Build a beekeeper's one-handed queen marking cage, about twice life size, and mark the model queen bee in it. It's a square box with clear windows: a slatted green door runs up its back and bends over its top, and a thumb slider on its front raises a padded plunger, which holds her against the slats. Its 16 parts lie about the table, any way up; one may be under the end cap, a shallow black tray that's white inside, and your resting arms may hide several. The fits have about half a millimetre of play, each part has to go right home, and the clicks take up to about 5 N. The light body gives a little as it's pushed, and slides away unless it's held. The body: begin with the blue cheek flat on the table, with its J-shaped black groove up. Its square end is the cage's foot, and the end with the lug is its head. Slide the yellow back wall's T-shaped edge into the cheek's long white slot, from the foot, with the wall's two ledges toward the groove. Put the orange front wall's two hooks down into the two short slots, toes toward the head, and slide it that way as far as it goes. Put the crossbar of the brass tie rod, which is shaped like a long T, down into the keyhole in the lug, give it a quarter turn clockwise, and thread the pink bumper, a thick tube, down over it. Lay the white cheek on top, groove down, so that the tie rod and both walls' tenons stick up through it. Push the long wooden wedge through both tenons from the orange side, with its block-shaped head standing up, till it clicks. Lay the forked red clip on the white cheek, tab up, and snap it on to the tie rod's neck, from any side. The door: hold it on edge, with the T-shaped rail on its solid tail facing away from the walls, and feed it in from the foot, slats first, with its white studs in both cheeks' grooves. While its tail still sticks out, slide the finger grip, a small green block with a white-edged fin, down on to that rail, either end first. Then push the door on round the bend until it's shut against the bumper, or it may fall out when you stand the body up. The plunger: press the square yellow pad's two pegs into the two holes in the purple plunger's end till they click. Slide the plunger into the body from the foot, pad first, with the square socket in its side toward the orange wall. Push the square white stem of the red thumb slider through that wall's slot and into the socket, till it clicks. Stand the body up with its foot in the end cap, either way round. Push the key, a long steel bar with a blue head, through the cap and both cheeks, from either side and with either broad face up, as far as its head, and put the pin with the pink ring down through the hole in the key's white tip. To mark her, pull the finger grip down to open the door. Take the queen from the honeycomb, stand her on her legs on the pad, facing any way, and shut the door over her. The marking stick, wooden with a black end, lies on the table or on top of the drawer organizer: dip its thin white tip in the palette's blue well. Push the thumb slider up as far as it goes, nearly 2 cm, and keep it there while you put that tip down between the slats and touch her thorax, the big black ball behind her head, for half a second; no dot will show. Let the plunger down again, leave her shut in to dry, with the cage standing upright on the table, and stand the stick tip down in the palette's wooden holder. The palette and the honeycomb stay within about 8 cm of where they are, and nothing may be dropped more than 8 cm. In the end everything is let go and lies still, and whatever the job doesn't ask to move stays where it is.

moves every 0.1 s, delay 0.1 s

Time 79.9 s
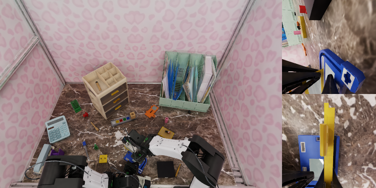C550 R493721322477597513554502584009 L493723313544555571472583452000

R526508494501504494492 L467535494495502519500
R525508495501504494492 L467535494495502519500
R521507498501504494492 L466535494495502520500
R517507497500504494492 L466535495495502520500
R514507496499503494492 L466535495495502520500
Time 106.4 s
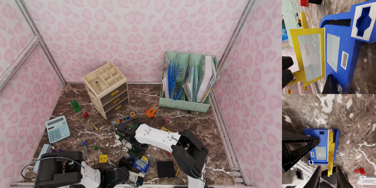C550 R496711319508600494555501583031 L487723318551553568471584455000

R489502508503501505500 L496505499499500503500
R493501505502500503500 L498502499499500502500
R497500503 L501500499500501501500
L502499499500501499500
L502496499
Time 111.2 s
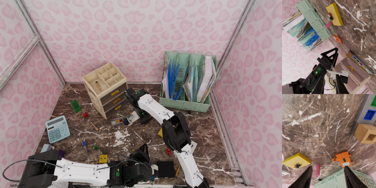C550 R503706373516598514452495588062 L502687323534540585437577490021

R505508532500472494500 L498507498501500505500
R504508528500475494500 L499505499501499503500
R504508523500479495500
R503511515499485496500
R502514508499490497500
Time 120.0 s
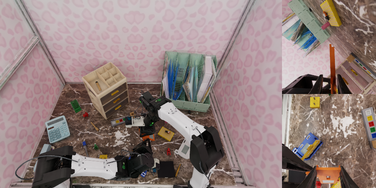C550 R497689341460591489492509599044 L505694333532540586433574491026

R492483495502500506490
R492483495502500506490
R493485496502500505490
R495490498501500503490
R497496500
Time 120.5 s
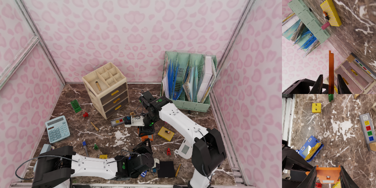C550 R495686339456589490491507599044 L505694333532540586433574491026

hold
R499499502
hold
hold
hold
hold
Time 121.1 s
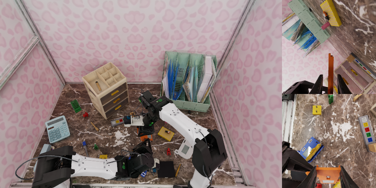C550 R495685340455589490492506599044 L505694333532540586433574491026

R501502500
R501503500
R501503500
R500503500
R500503500
R501502500
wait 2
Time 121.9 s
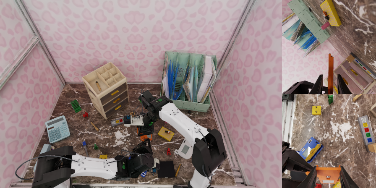C550 R495685340455589490492507599044 L505694333532540586433574491026

hold
L501502505
L502504510
L502504509
L506502508
L509499506
L509498507501502498500
L509498508
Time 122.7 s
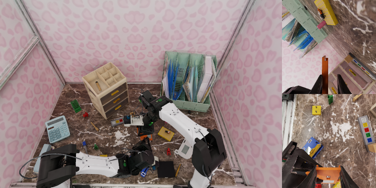C550 R495685340455589490492506599044 L504697336529541586432572489027

L510498509
L510498509
L510498507
L509496504
L508495502
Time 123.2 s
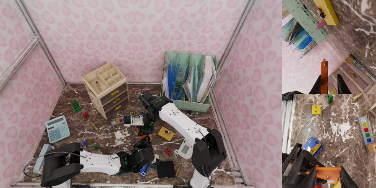C550 R495685340455589491491506599044 L505698339529541587432573489027

L508495502
L507495502
L507495502
L506495501
L506494501
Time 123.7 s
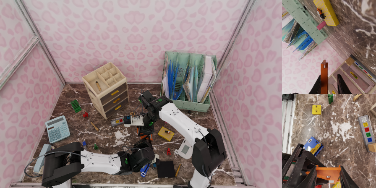C550 R495685340455589490491507599044 L506698339530541586432572489027

L504495500
L503496500
hold
hold
L500499500500500500473
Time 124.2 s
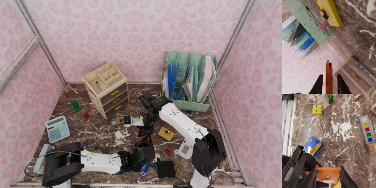C550 R495685340455589490491507599044 L507697340531540586433573490027

L500499499500500500473
L500500499500500500491
L500500500500500500492
L500500499500500500492
L500500499500500500492
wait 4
R500500500500500500514
R500500500500500500513
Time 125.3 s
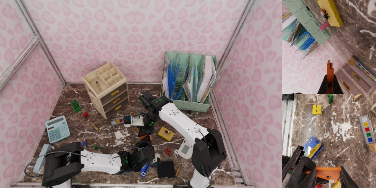C550 R495685340455589490491507599045 L507697340531540586433573490009

R500500500500500500510
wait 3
R505492502
R510484504500501500500
R513475504
R514468506
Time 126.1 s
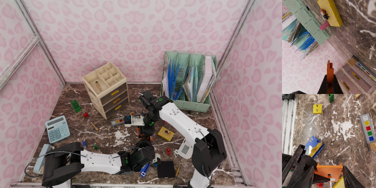C550 R496684340456589489493508599056 L507697340531540586433573490009

R510475503
R505484500
R502491497
R501492499502498502500
R500491501502498502500
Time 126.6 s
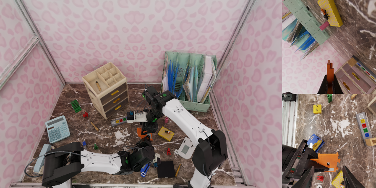C550 R499679341456589489494509599056 L507697340531540586433574490009

R499491501502498502500
R499491501502499502500
R499494502
R500497501
R500498501
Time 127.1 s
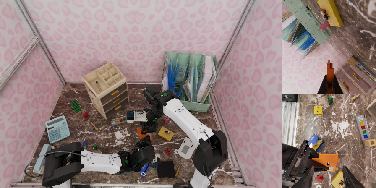C550 R499677340455589490492507599056 L507697340531540586433574490009

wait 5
R512495500
R522491500
R528489500
R520492497
R515495495
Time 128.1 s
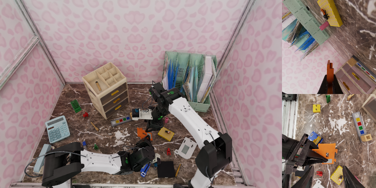C550 R505674342454589493494506600056 L507697340531540586433573490009

R512498495498497499500
R514498497
R513497497
R511497496
R509497496
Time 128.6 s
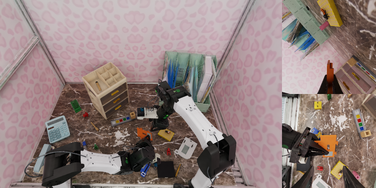C550 R511672342455589492493506600056 L507697340531540586433573490009

R509497496
R509498497
R507499497
R504500497
R502501497
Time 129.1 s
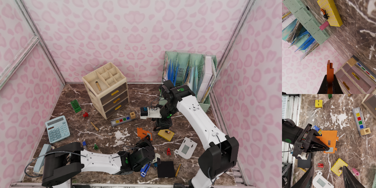C550 R514670341455589492493506600056 L507697340531540586433573490009

R501501497
R501501497
R501501498
hold
hold
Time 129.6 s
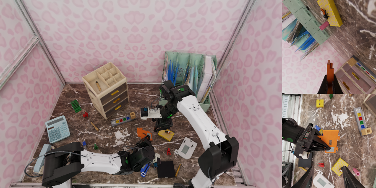C550 R514670341455589490492507599056 L507697340531540586433573490009

L497481492498501500492
L494461484496501500492
L492457478491500498492
L493461475486500495492
L489486475480499497492
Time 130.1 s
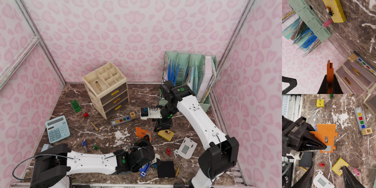C550 R514670340455589490492507599056 L506687336532543584434574487009

L486510473474500501492
L485519472471501502492
L486517470470501500492
L487511469470500497492
L489507468470500496492
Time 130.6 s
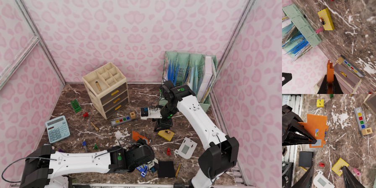C550 R514670340455589490492507599056 L501687327531564570435568467009

L490508470470500495492
L490509471470500495492
L490512473469499496492
L492512473469500495492
L494514475469500495492
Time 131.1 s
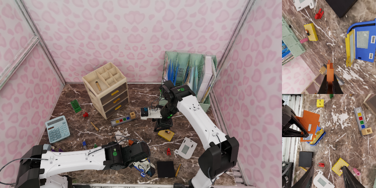C550 R514670340455589490492507599056 L497691319532583546438555444009

L496514475470501494492
L497518475470501494492
L497522475469502495492
L496527477468502496492
L497531478468502496492
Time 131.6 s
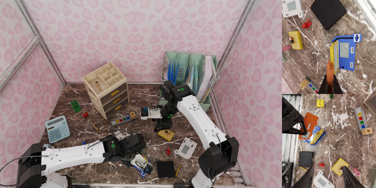C550 R514670340455589490492507599056 L495697315537591519443538427009

L498533478469502496492
L499530478472503496492
L503522480476503495492
L505513484482503495492
L504511486484503495492
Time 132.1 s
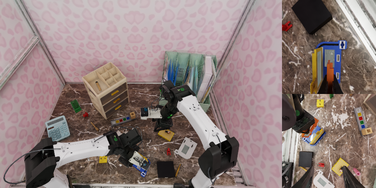C550 R514670340455589490492507599056 L493707311538592493444516418009

L502511487486503496492
L500512488486502497492
L500513487486503497492
L500513487486503497492
L500513488486503497492
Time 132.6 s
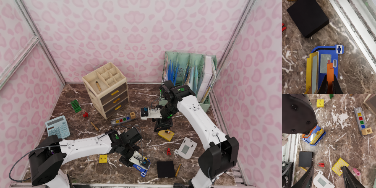C550 R514670340455589490492507599056 L494710310540590483445508417009

L500509488488503497492
L500506489490503497492
L500503489493503498492
L499503491493503498492
L498504491494503499492
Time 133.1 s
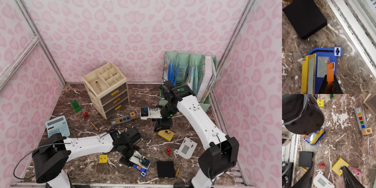C550 R514670340455589490492507599056 L494712309541588477446504416009

L498504491494503499492
L498504492495503499492
L499502494496502499492
L499500497
hold
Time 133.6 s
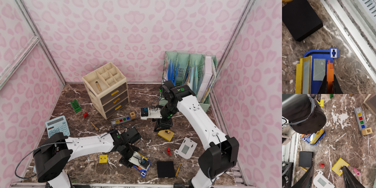C550 R514670340455589490492507599056 L494713307542586472444500417009

hold
R513496495499506502460
R526491489498512504460
R528488488498513505464
R525482486498515506483
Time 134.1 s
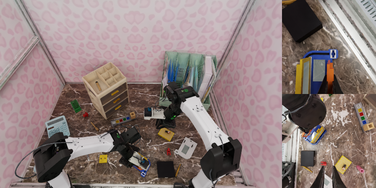C550 R519671339453588491499509600010 L494713307542586471443500418009

R521484483495516506500
R514491483488518506500
R506494484485519505500
R497496485482518505500
R494498485481519505500
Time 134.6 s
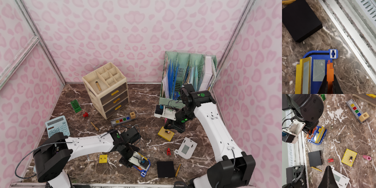C550 R526667335446584495519518597000 L494713307542586471443500418009

R494497486481519505500
R493497486481520505500
R493496487481520504500
R493496487481520504500
R493496488481520505500
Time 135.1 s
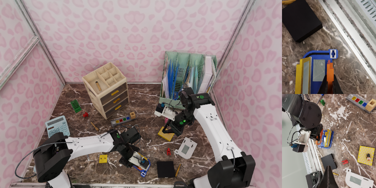C550 R524667331440579489538540583000 L494713307542586471443500418009

R493496488481520505500
R492496489481520505500
R492496491482520505500
R492496492482520505500
R492496492482520505500
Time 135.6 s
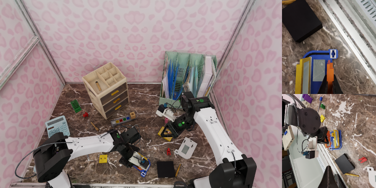C550 R522668327433573485553560560000 L494713307542586471443500418009

R491498492483519504500
R490500491483518504500
R486509491482517501500
R484517491482516499500
R480526491483513496500
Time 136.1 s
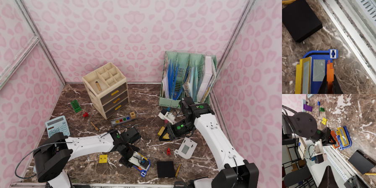C550 R519671323428567485561573530000 L494713307542586471443500418009

R480531493484512495500
R482527497488510495500
R483529499490510494500
R482532499490509493500
R483534499490508492500
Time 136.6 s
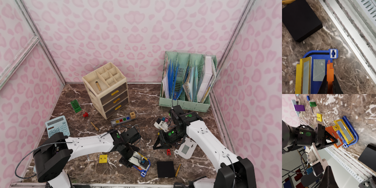C550 R512683318429567477568573506000 L494713307542586471443500418009

R483537500489508491500
R484536501490508491500
R485533501492507492500
R488526502495506493500
R490522504497505495500
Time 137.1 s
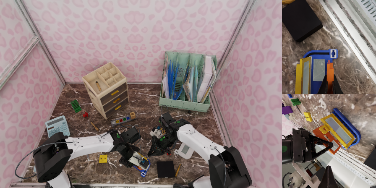C550 R507697315434568470574567489000 L494713307542586471443500418009

R493519504499504496500
R495518504500502496500
R496516503500501496500
R496514503501501497500
R497514502501501497500
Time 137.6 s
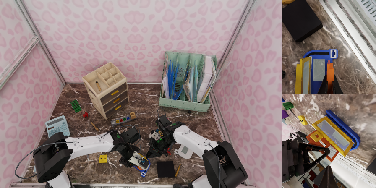C550 R505703315434569469575564482000 L494713307542586471443500418009

R497514501501501497500
R497513501500500497500
R497512502501500497500
R498508502501500497500
R499506501502500497500
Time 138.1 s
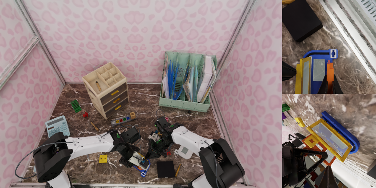C550 R504706315435569469576563480000 L494713307542586471443500418009

R499505501502500497500
R499505501502499497500
R500505501502499498500
R500504501
R500503501
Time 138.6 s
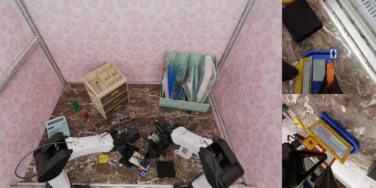C550 R503707315436570469576562481000 L494713307542586471443500418009

hold
hold
hold
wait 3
R500504500 L499504500
R499508500 L498508500
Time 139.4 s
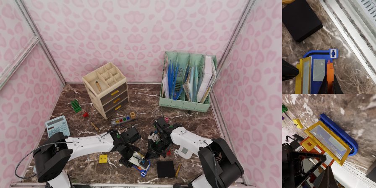C550 R504708315436571470577561482000 L494713307542586471443500418009

R499512500 L498507500
R498513501 L501504502
R504515502501500497500 L503502503
R508515502501501494500 L504501503
R513518502502501491500 L503501502
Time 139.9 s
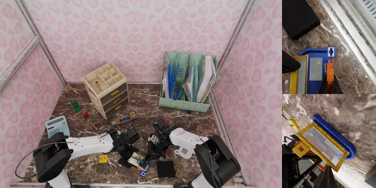C550 R504711314437570468577561481000 L492715307541586471444498417009

R513518502502501491500 L503501502
R516521501502501489500 L503502502
R518524500502501487500 L502502501
R519526500502500486500 L501502500
R521529499502500484500
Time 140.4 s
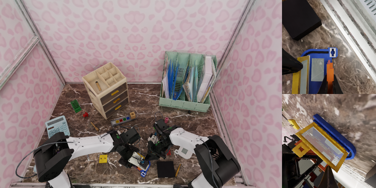C550 R504712314436570468577561481000 L493715307542586471444500417009

R523531499502500483500
R525533498502500482500
R526535498502500481500
R526535498502500481500
R526535498502500481500
R526534498502500481500
R526534498502500481500
R526535498502500481500
R526534498502500481500
R526534498502500481500
R526535498502500481500
R526535498502500481500 L500501500
R526534498502500481500 L500502500
R526534498502500481500 L501503499
R526535498502500481500 L501503499501500499492
R526534498502500481500 L502503499
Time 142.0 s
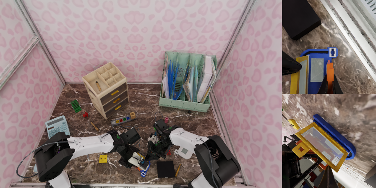C550 R504712314436570468577561481000 L493715307542586471444499417009

R526534498502500481500 L501504499
R526535498502500481500 L500505500
R526535498502500481500 L500505500
R526534498502500481500 L500506500
R526534498502500481500 L500506500
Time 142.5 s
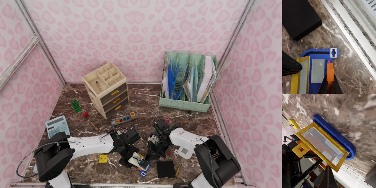C550 R504712314436570468577561481000 L493716307543586472444501417009

R526535498502500481500 L500504499
R526535498502500481500
R526534498502500481500
R526534498502500481500
R526535498502500481500
R526534498502500481500
R526535498502500481500
R526535498502500481500
R526534498502500481500 L502501498
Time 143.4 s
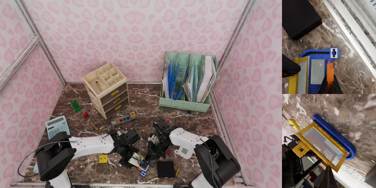C550 R504712314436570468577561481000 L493717307543586472444501417009

R526534498502500481500 L504501497
R526534498502500481500 L505501497
R526534498502500481500 L506500496499500500492
R526534498502500481500 L508499494499501499492
R526534498502500481500 L508498495
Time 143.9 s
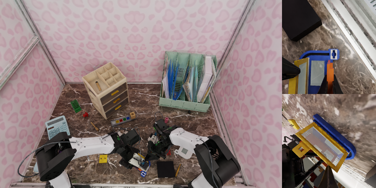C550 R504712314436570468577561481000 L494717307543586472444501417009

R526534498502500481500 L507498495
R526534498502500481500 L507499495
R526535498502500481500 L507499495
R526534498502500481500 L507499495
R526534498502500481500 L507499495
R526534498502500481500 L507499495
R526534498502500481500 L507499495
R526534498502500481500 L509497494499501497492
R526534498502500481500 L511495494498501497492
R526535498502500481500 L511495494498501497492
R526535498502500481500 L510495494499502496492
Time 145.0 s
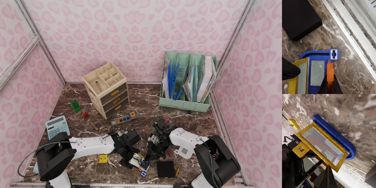C550 R503712314436570468577561481000 L494717307543586472445501417009

R526535498502500481500 L510495494499502496492
R526535498502500481500 L510495495499502496492
R526534498502500481500 L510496494499502496492
R526534498502500481500 L510496494499502496492
R526535498502500481500 L510495494499502496492
R526535498502500481500 L510495494499502496492
R526535498502500481500 L512495493499502496492
R526535498502500481500 L513494492498502495492
R526535498502500481500 L513494493499502495492
R526535498502500481500 L513494493499503495492
R526535498502500481500 L512494493499503494492
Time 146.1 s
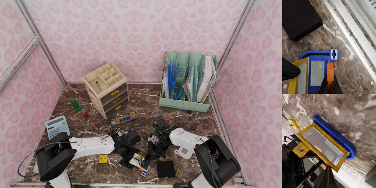C550 R503712314436570468577561481000 L494717307543586472446500416009

R526535498502500481500 L512494493499503494492
R526535498502500481500 L512494493499503494492
R526535498502500481500 L512494493499503494492
R526535498502500481500 L512494493499503494492
R526535498502500481500 L512494493499503495492
R526535498502500481500 L512494493499503495492
R526535498502500481500 L510494495498502495492
R526535498502500481500 L509494495498502495492
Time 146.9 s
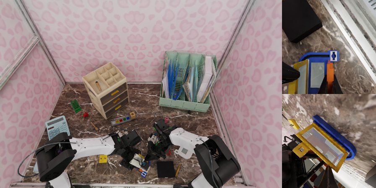C550 R503712314436570468577561480000 L495717306543586472445501416009

R526535498502500481500 L504496500499500498492
R526535498502500481500 L498498504499499500492
R526535498502500481500 L498498504499499500515
R526535498502500481500 L499498503499499500515
R526535498502500481500 L499498502499499500512
R526535498502500481500 L499498502
R526535498502500481500 L499498502
R526535498502500481500 L499498502
R522528499502501484500 L499498502
R518522501502501488500 L499498502
R513516501501501491500 L499498502
R510512501501501493500 L500498501
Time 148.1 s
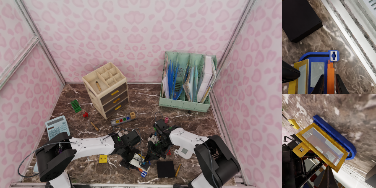C550 R503712314436570468577561480000 L494717306543586472445500416022

R509511501501501494500
R506507502501501496500 L501498501
R504504502501501497500 L502498501
R502502502501501499500 L502498501
R501500503501501500500 L502498501
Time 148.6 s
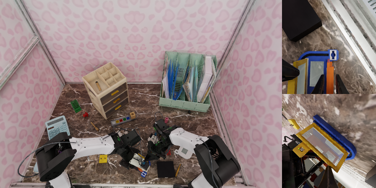C550 R503711314436570468577561480000 L494717306543586472446499416022

R501499503
R501497503
R501494503
R501493503
R501493504
R500493504
R500493504
R501493504
R501493504
R500493504
R498494504
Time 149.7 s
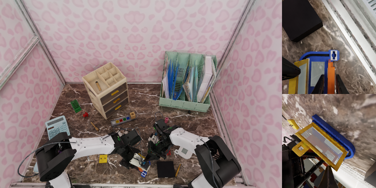C550 R504711314437571468578560480000 L494717306543586472446500416022

R498496503
R499498502
hold
hold
L497485502
L494471504501499499500
